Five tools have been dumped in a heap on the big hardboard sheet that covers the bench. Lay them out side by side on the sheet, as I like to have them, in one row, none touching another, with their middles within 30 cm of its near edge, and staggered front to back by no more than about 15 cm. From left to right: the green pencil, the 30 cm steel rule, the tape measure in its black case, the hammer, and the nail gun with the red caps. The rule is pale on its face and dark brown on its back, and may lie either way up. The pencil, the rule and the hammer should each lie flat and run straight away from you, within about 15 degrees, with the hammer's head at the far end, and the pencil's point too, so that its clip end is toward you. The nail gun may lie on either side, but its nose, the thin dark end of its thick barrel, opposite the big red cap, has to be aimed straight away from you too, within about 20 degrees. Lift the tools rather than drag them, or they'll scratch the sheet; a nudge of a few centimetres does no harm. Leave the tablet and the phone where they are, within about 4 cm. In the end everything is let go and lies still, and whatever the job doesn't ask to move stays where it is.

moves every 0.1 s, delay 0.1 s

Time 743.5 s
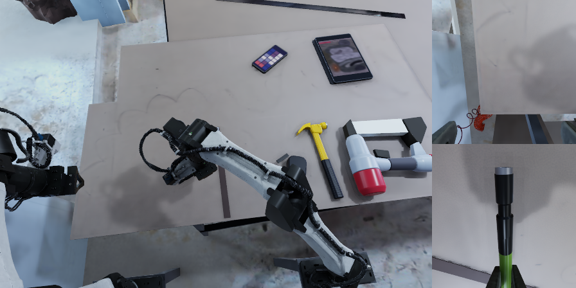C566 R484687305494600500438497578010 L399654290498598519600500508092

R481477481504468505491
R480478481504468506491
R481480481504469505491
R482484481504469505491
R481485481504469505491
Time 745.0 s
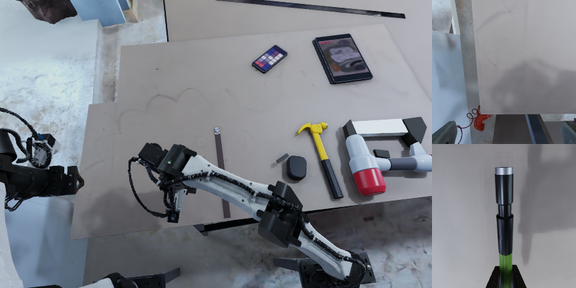C566 R470688293487599502401487508010 L399654290498598519600500508092

R496510490499494500491
R497511491499495499491
R498512491498496499491
R499510492498496499491
R500508492498497499491
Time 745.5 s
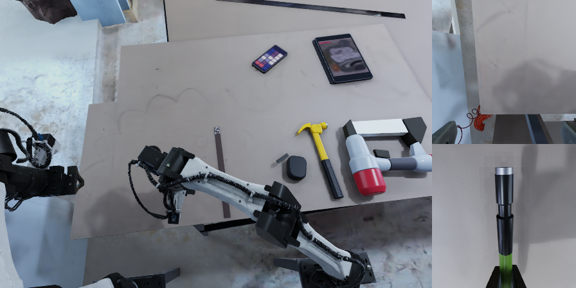C566 R469691293487599502401487505010 L399654290498598519600500508092

R501505492498497499491
R501504492498497499491
R501504491498497499491
R501503491498497499491
R501502492
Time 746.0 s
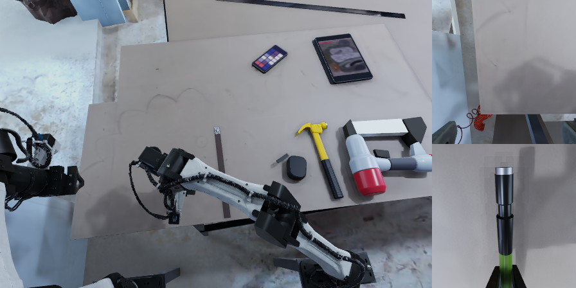C566 R469693292488599501401487503010 L399654290498598519600500508092

R500499495
R500498497
R500498500
R500497500
R500497501
R500497501
R500497501
R500498501
R500498501
R500498500
R500498500
R500500500
R500502501
R499507500
R498512500
R498514500
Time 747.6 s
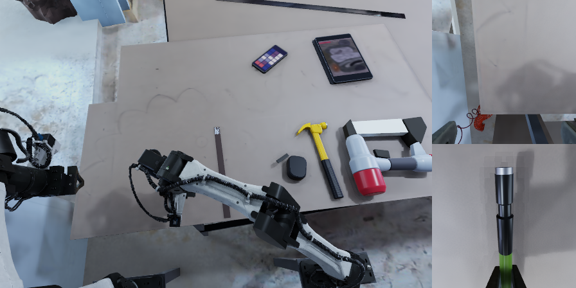C566 R469693291488599500401488502010 L399654290498598519600500508092

R498515500
R498512501
R498510500
R499510500500501500518
R500510500500501499518
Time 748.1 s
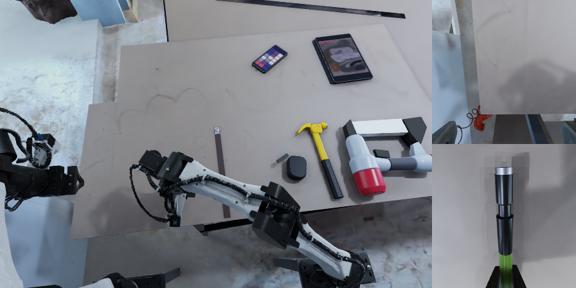C566 R469695291487599500401487502019 L399654290498598519600500508092

R500510499500500499515
R500509500
R500509500
R500508499
R502501499
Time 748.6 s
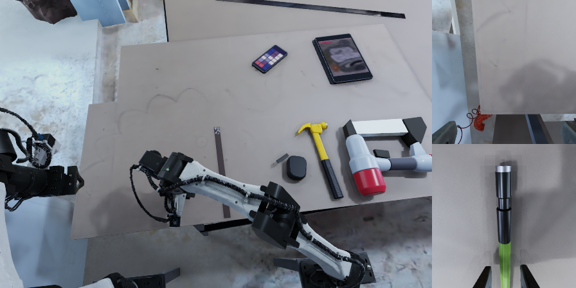C566 R468696291487599500401487502026 L399654290498598519600500508092

R503493499
R507473500500501499505
R511456501500502499505
R523442502500507499527
R535435503500512499525
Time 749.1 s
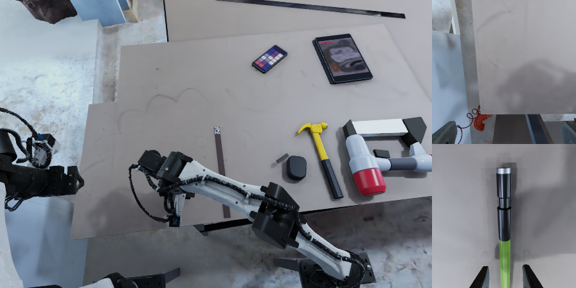C566 R470690290487599500401488503048 L399654290498598519600500508092

R551435504501519498537
R543445506501516499525
R549450511502520499513
R549459513503521498511
R556464511503523497511
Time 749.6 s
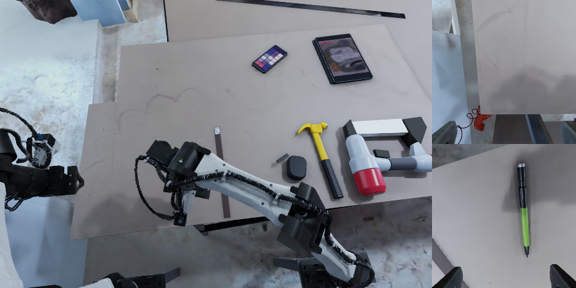C566 R484677290490600500403490522086 L399654290498598519600500508092

R548462512505522499506
R546460513505522500500
R546461513506522501500
R545466512505521500500
R548466512505521500505
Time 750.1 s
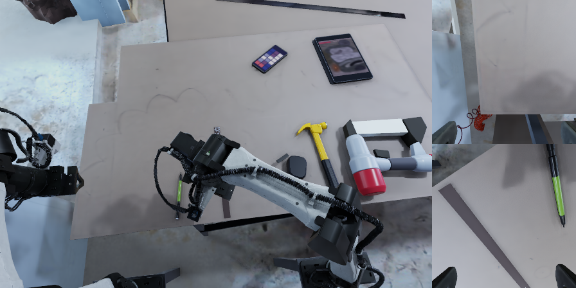C566 R498670291492600503409491542089 L399654290498598519600500508092

R549466512506522500505
R548469510505521500500
R549468509505521500500
R551468508505522500500
R549471507505520499500
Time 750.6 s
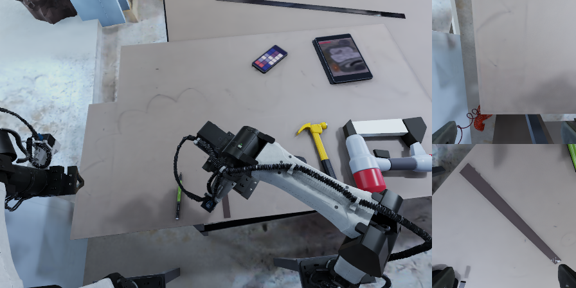C566 R512663294491599508423488563093 L399654290498598519600500508092

R552471506505521499500
R554472505505522499500
R551475504504520499500
R552475504504521499500
R552476503504520499500
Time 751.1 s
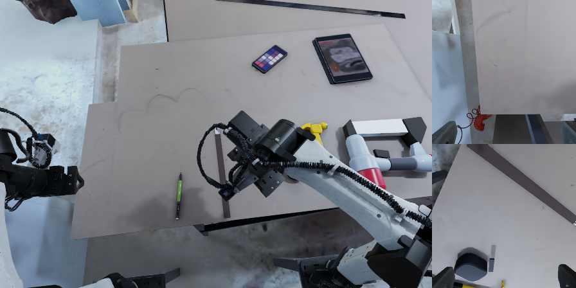C566 R525657296492599512437486577093 L399654290498598519600500508092

R550479502504519498500
R547480501504518498500
R541482500504516499500
R537485499503514499500
R533486499503512499500
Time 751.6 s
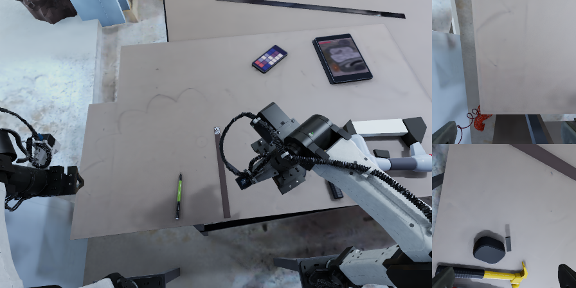C566 R537654298494599515453484587093 L399654290498598519600500508092

R529486498504510498500
R526486497504509498500
R525486497503508498500
R525486498503508499500
R526487498503508498500
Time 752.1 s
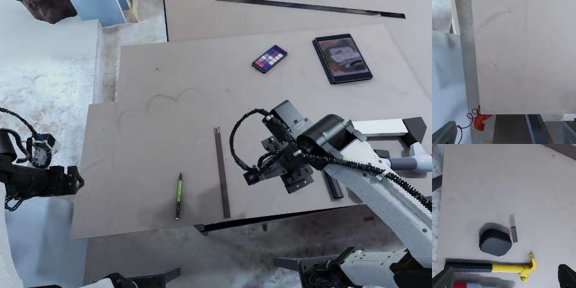C566 R542653299495599516460483590093 L399654290498598519600500508092

R524488497503508498500
R520488496503506498500
R518488496503505498500
R517488496503505498500
R517488496503505498500
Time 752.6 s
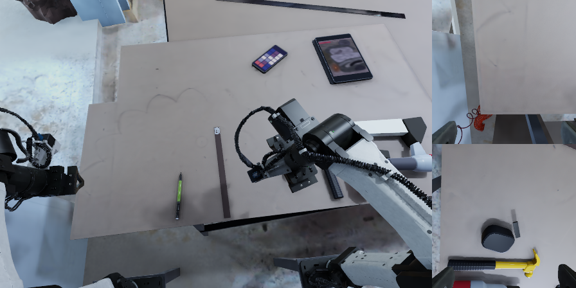C566 R544653299495598517462483591093 L399654290498598519600500508092

R517488496503504498500
R514490497503503499500
R508494498
R504499499
hold
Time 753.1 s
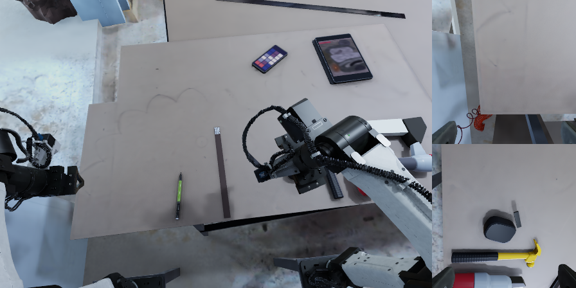C566 R548650298497598520465480592093 L399654290498598519600500508092

hold
hold
hold
hold
hold
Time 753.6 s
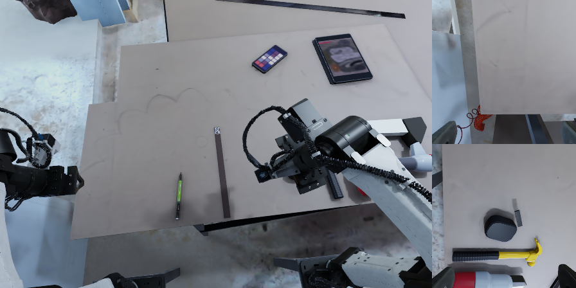C566 R548650298497598520465480592093 L399654290498598519600500508092

R498501501
hold
hold
hold
hold
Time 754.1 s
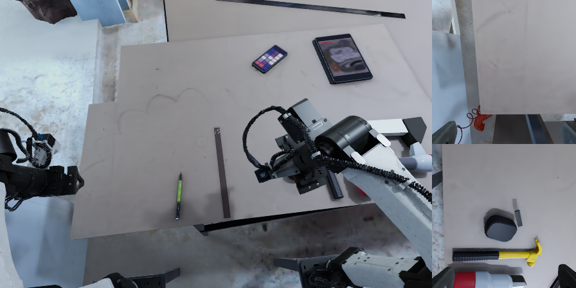C566 R548650298497598520465480592093 L399654290498598519600500508092

hold
hold
hold
hold
hold
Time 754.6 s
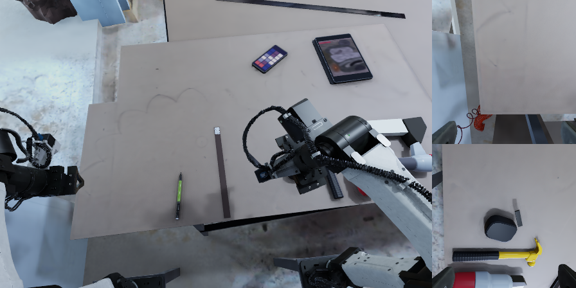C566 R548650298497598520465480592093 L399654290498598519600500508092

done
